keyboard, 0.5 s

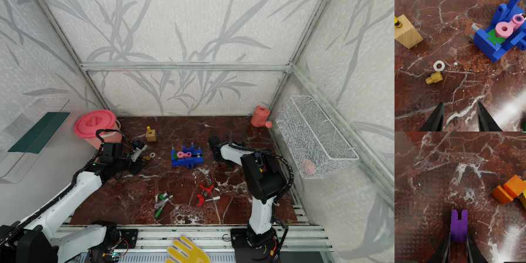R 214 764 428, 59 74 34, 50 0 -87, 20. L -270 671 360, 37 75 55, 83 0 -56, 36. Camera 797, 0 77 64, 100 0 0

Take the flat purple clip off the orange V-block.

R> a6 f4 w2 x11
